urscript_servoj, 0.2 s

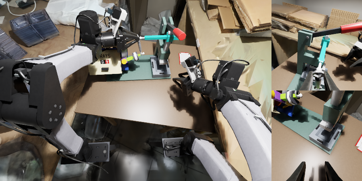R joints -18 60 36 -25 -40 -38, 290 -206 142, 68 46 -57, 57 -82 0, 36. L joints -12 108 75 22 66 -1, 438 -17 243, 19 -98 -10, -96 -21 20, 20. Camera 32 10 599, 41 -4 -91, -6 -100 1
servoj([-0.3138, 1.0400, 0.6225, -0.4323, -0.6949, -0.6567]) # right
rq_move(156) # right
servoj([-0.2079, 1.8900, 1.3013, 0.3894, 1.1568, -0.0133]) # left
rq_move(199) # left

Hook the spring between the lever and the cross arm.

rq_move(154) # right
servoj([-0.2076, 1.8900, 1.3013, 0.3874, 1.1567, -0.0132]) # left
rq_move(255) # left
